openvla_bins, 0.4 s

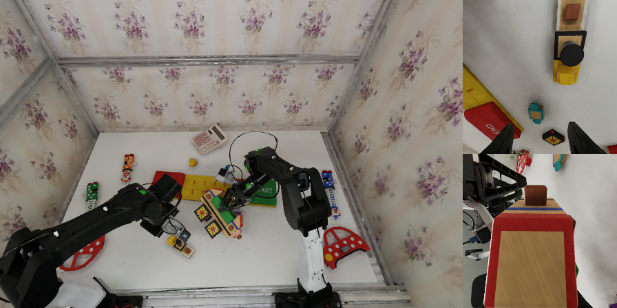R -24 185 835, -76 65 3, 24 24 94, 52. L -220 228 827, 1 47 88, -55 74 -39, 56. Camera 878, 1 -65 -76

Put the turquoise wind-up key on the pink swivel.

128 127 127 127 128 129 29 103 119 159 106 116 121 152
